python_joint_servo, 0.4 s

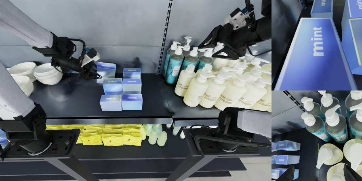R joints -11 47 53 -53 -25 11, 239 -282 245, 70 30 -65, -2 -90 -43, 72. L joints 0 97 49 -22 53 77, 324 175 86, 22 -80 -56, -97 -14 -17, 39. Camera -165 3 404, 75 -2 -66, -2 -100 1
right.servo_j([-0.198, 0.814, 0.933, -0.932, -0.437, 0.194])
right.gripper.move(0.072)
left.servo_j([-0.002, 1.688, 0.858, -0.383, 0.932, 1.336])
left.gripper.move(0.039)

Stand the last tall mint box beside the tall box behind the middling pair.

right.servo_j([-0.444, 0.844, 0.988, -1.067, -0.477, -0.238])
left.servo_j([0.023, 1.901, 1.005, -0.595, 1.154, 1.543])
left.gripper.move(0.035)
